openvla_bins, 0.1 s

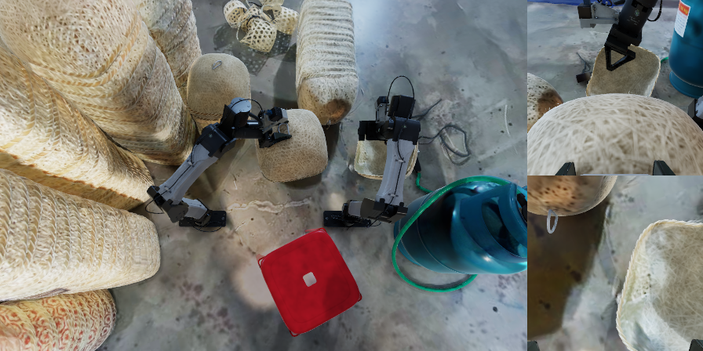R 397 -161 1045, -2 -13 99, 100 0 2, 92. L 72 -146 910, 94 -5 34, 15 95 -28, 49. Camera 1237, 0 -32 -95

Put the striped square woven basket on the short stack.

128 128 128 128 128 128 255 123 120 121 129 127 119 16
